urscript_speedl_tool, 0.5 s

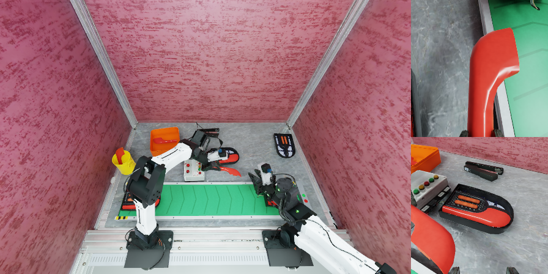R 237 721 373, -44 31 84, 88 -1 47, 34. L 77 758 424, 75 65 -12, -10 -7 -99, 18. Camera 892, 1 77 64, 100 -1 0

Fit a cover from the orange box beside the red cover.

speedl(in_tool([0.000, 0.000, 0.000, 0.00, 0.00, 0.00]), a=5) # right
rq_move(161) # right
speedl(in_tool([0.005, -0.223, 0.002, 0.35, -0.19, -0.12]), a=5) # left
rq_move(242) # left
